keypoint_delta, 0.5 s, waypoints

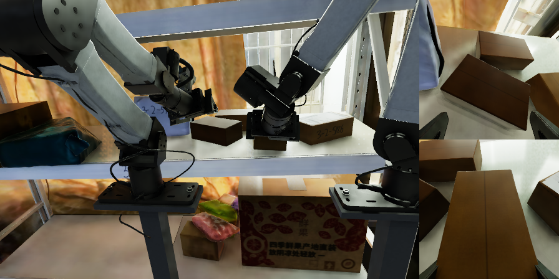R 141 231 632, 7 60 80, 98 9 -16, 79. L -40 179 712, 44 52 73, 90 -29 -33, 92. Camera 278, -3 34 94, 100 9 0

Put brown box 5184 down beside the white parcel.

R548457502426402496355524509 L532487467481539495518389546
